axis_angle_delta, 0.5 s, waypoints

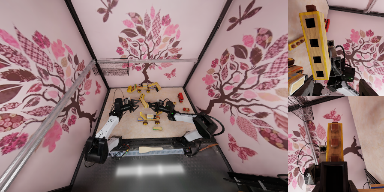R 297 -4 204, 40 91 -8, -25 3 -97, 31. L 289 117 245, 42 -89 -19, 20 -11 97, 58. Camera -140 80 871, 64 -3 -77, -4 -100 0

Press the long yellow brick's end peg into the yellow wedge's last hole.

right position: 0.1 0.0 2.3; rotation: 0.42 -0.90 0.13 5.7; gripper: 0.0
left position: -0.1 -1.0 -0.9; rotation: -0.68 -0.36 -0.64 4.6; gripper: 5.7
